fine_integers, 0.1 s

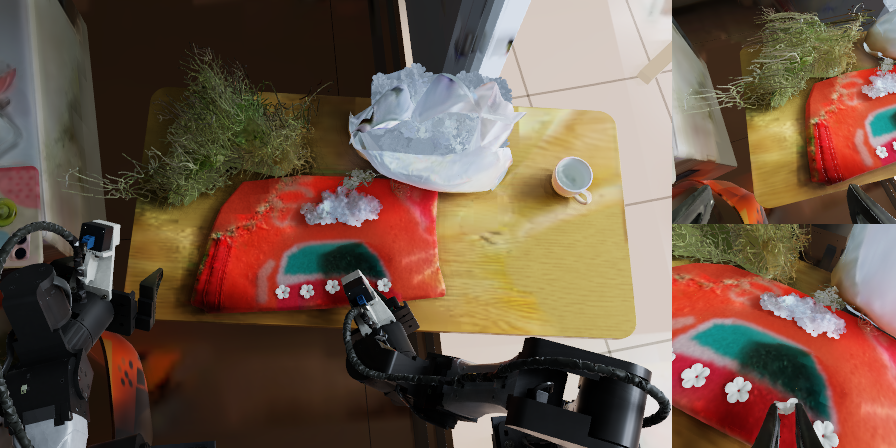R 243 -30 48, 87 24 -44, 36 -91 20, 14. L 265 292 186, 71 -25 -66, -32 -95 1, 93. Camera 4 30 1124, 31 -2 -95, -8 -100 0
24257,-3024,4795,-25567,-6486,-16535,1353,26524,29207,18615,27013,-4406,12283,9295

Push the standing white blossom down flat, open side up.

24926,-2591,5144,-23751,-2554,-18522,1032,26514,29178,18642,27004,-4412,12290,9279
